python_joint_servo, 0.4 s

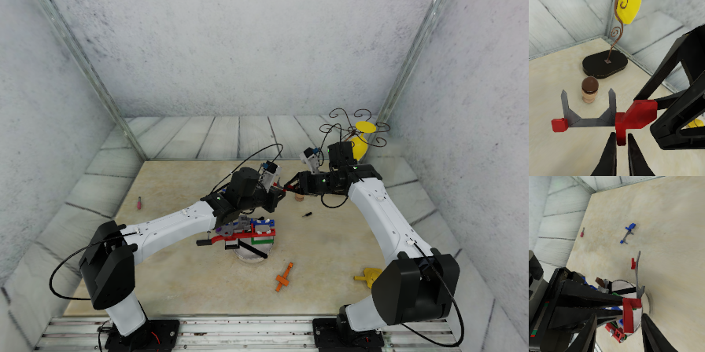R joints 6 90 83 -49 -45 7, 363 -147 260, 32 74 -59, 36 -67 -65, 42. L joints -46 106 82 -2 10 -15, 362 -117 229, 49 -76 -43, -71 -63 31, 7. Camera -55 -55 792, 66 -1 -75, -1 -100 0
right.servo_j([0.097, 1.566, 1.453, -0.864, -0.789, 0.122])
right.gripper.move(0.042)
left.servo_j([-0.803, 1.845, 1.427, -0.037, 0.175, -0.265])
left.gripper.move(0.007)

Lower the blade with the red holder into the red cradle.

right.servo_j([0.093, 1.591, 1.443, -0.861, -0.772, 0.121])
left.servo_j([-0.803, 1.847, 1.429, -0.036, 0.176, -0.264])
left.gripper.move(0.000)
